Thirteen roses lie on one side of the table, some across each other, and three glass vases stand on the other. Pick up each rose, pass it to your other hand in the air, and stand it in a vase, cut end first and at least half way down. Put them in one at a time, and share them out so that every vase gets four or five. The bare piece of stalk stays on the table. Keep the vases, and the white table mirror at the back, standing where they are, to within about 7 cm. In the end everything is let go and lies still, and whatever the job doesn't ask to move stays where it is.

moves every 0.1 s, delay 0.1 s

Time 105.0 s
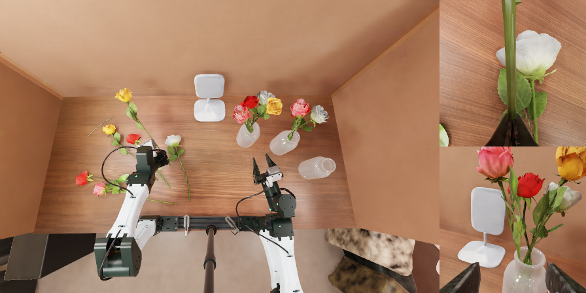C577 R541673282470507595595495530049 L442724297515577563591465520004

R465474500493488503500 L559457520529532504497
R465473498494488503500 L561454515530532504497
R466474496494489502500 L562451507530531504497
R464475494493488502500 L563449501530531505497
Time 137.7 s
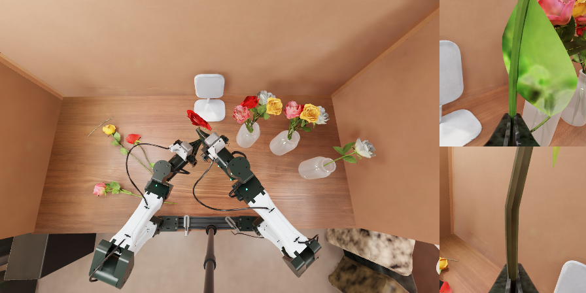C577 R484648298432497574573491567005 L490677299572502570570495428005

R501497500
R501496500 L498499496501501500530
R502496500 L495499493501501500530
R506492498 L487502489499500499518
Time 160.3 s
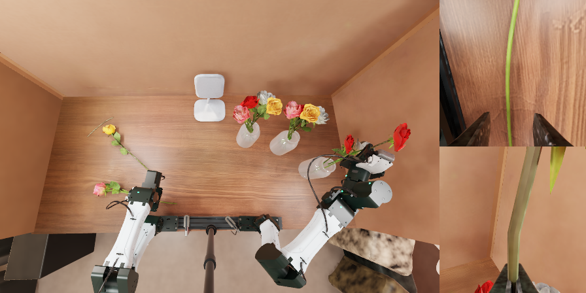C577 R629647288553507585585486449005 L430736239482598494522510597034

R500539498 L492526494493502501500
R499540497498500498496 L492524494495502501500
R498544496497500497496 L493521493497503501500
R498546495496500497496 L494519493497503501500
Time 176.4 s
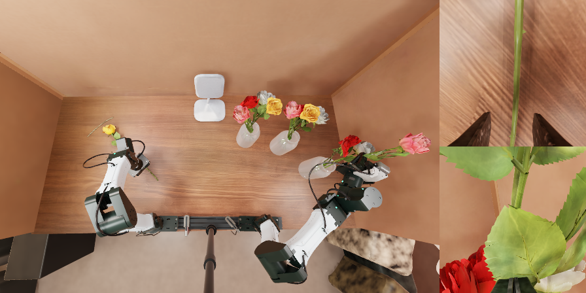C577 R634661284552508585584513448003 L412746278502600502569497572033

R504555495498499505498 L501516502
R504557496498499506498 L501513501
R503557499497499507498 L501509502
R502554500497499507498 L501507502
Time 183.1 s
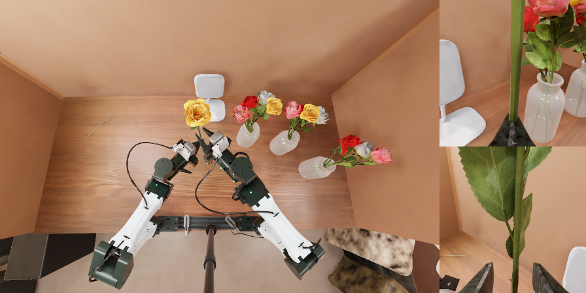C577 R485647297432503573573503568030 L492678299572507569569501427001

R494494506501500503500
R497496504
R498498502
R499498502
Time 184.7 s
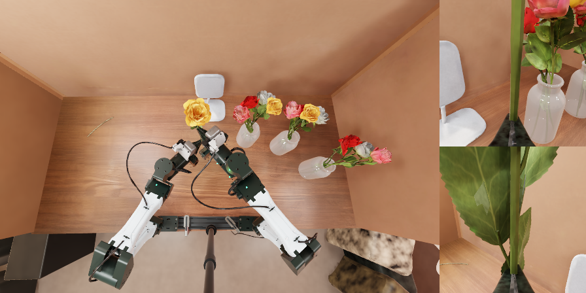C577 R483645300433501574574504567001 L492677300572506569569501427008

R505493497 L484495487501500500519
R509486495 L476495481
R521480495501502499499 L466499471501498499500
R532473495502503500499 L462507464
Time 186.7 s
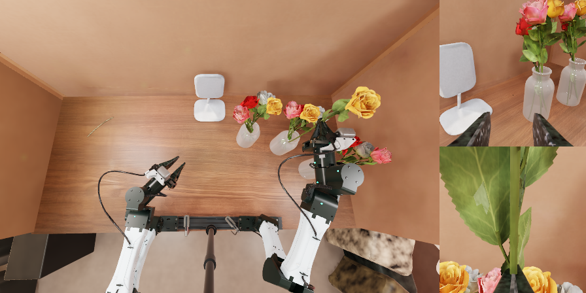C577 R583632302504501600600508495001 L472674278572501570570503428034

R561513454496518502500
R558513450497519502500
R553512447498518502500
R549515447497518503500
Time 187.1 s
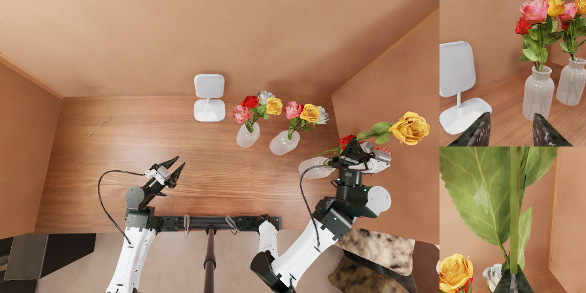C577 R607631287530502595595509470001 L472675279572501570570502428034

R542518460497515504500
R537519472497512504500
R533519492497509503500
R534520507498507503500
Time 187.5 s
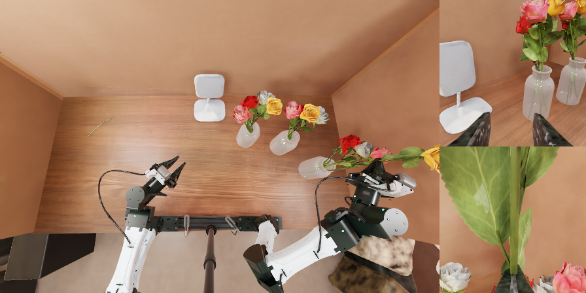C577 R622631273547502588587510453001 L472675279572501570570502428034

R530520520498504503500
R524517524498504503500
R514511520498503501500
R509503514500503499500
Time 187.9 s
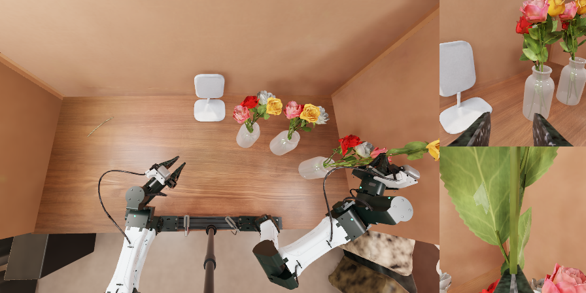C577 R632638280549506587586512450001 L472675279572501570570502428034

R505497504500503498500
R502497500
R501498499
hold
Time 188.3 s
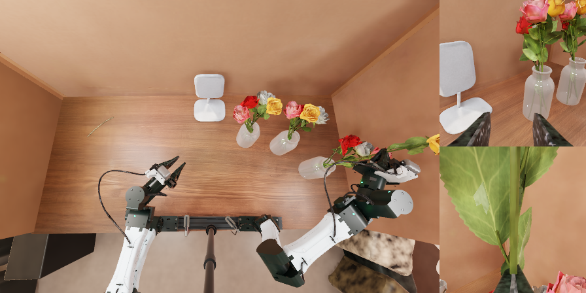C577 R633637282550505586586512450001 L472675279572501570570502428034

hold
hold
hold
hold
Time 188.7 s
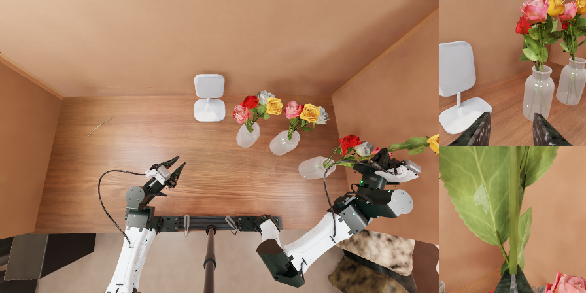C577 R634637282551506586585512448001 L472675279572501570570502428034

hold
hold
hold
R499501499
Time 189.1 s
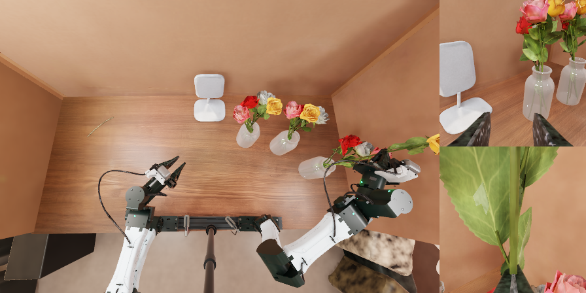C577 R634638282552506585585512448001 L472675279572501570570502428034

R500503500
R500509500
R501515500
R502528501
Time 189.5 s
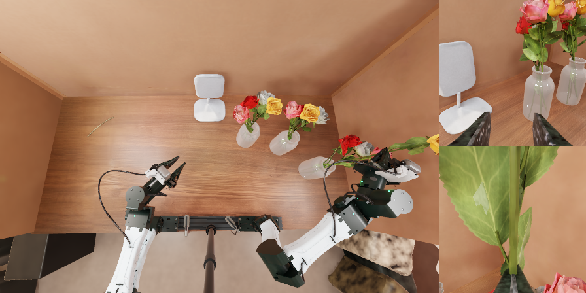C577 R634637282552504586585511448001 L472675279572501570570502428034

R502540501
R502548501498501503500
R502550500499501504500
R502555500499500505500
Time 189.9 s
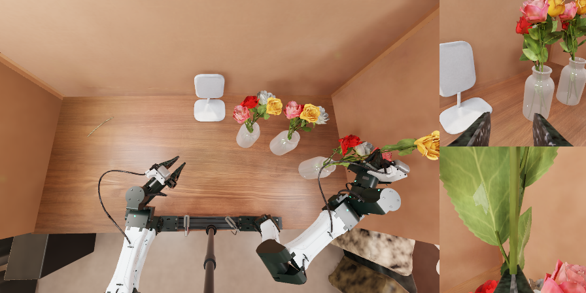C577 R635646283552504585585510448001 L472675279572501570570502428034

R502558500499500505500
R502564499498500507500
R502570499498500509500
R501573499498500510500
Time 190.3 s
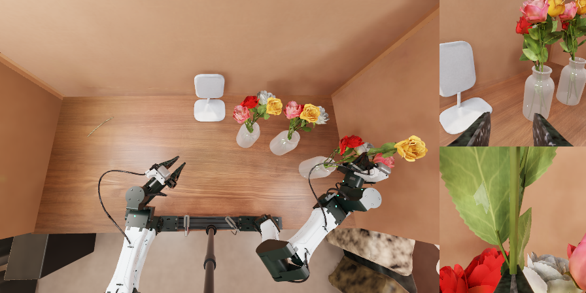C577 R636660284552503585585510448001 L472675279572501570570502428034

R500577499498500511500
R498572497497500511500
R497566496497500511500
R496553496498500509500
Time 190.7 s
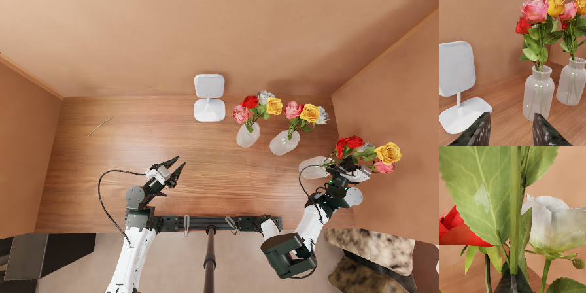C577 R636678285552505585584513448001 L472675279572501570570502428034

R495545496499500509500
R496536495499500508500
R496530495499500507500
R496524494498500506526
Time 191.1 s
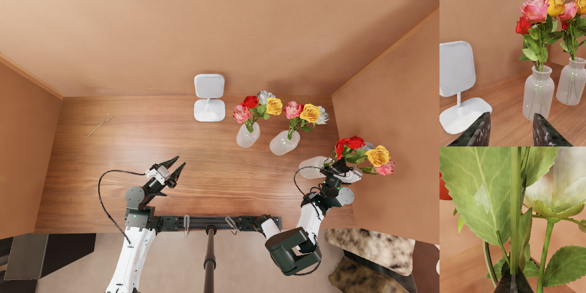C577 R635686284552507585584516448001 L472675279572501570570502428034

R496521494498500506526
R494518488498500506516
R490517482498500506500
R481510470499499505500
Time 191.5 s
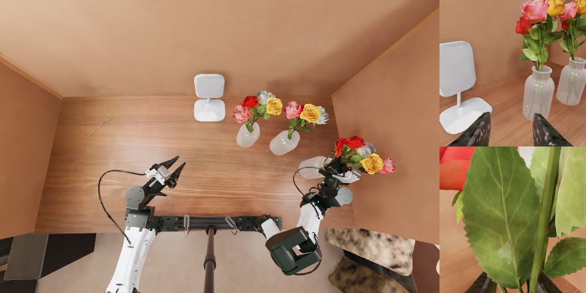C577 R634688284552509585583517447025 L472675279572501570570502428034

R476502461500499503500
R462496459502497501524
R451496462502495501524
R445499469503493501512
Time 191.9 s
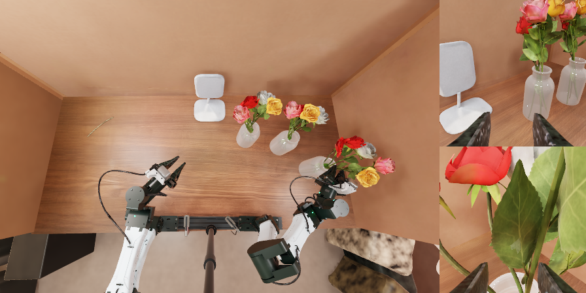C577 R626686272553509584582518446043 L472675279572501570570502428034

R446500475503492501500
R455506484503493502500
R464510490503494503500
R478514496501495504500
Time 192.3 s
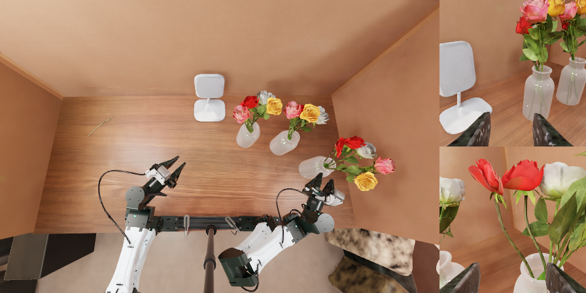C577 R610680264550503587586515451049 L472675279572501570570502428034

R487519499500496506500
R492520501499496506500
R494519502499497506500
R495519502499497506500
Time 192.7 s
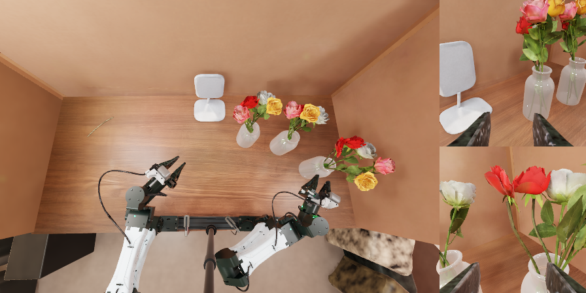C577 R606679263548501587586515452049 L472675279572501570570502428034

R496519502499497506500
R496519501499498506500
R496519501499497506500
R497513501499498504500
R498507501
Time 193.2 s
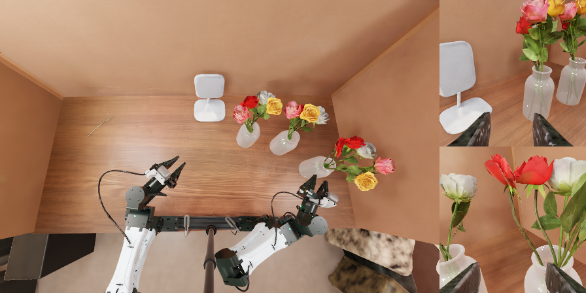C577 R605682263547503588587517453049 L472675279572501570570502428034

R499504500
R500503500
hold
hold
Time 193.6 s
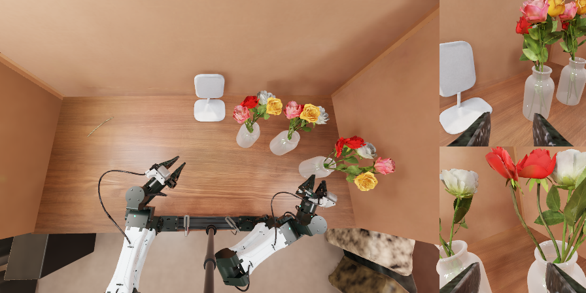C577 R605684263546504589587519454049 L472675279572501570570502428034

hold
hold
hold
hold
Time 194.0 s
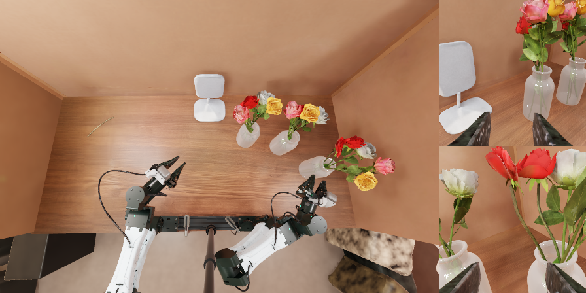C577 R605684263546504589587519454049 L472675279572501570570502428034

hold
hold
hold
hold
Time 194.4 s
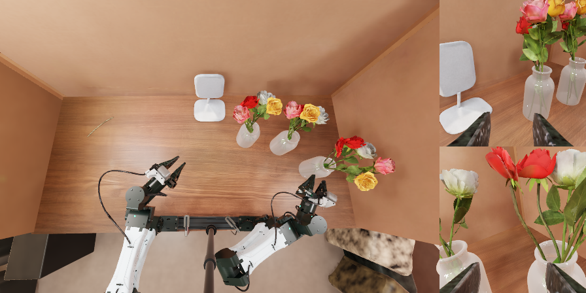C577 R605684263546504589587519454049 L472675279572501570570502428034

hold
hold
hold
hold
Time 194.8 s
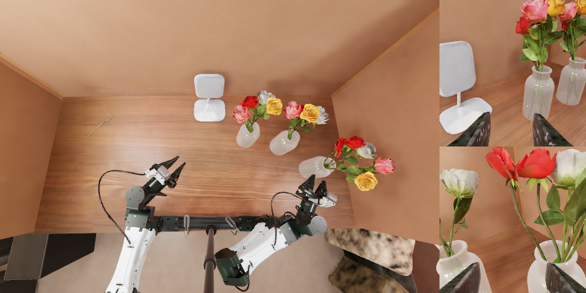C577 R605684263546504589587519454049 L472675279572501570570502428034

done
